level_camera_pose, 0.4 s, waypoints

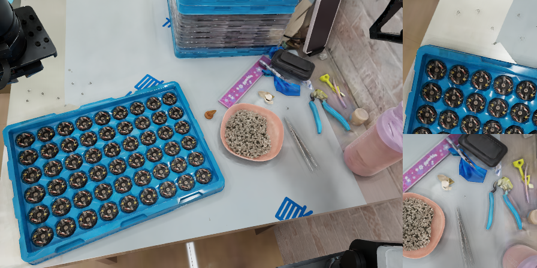R 295 227 289, -10 87 49, 98 1 19, 95. L -222 337 262, -24 93 27, 81 4 59, 14. Camera 553, 9 88 47, 99 -11 0
R574557322490587549598501519095 L445584315476593527581504559014

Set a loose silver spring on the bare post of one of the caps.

L446598329492598520599506510014
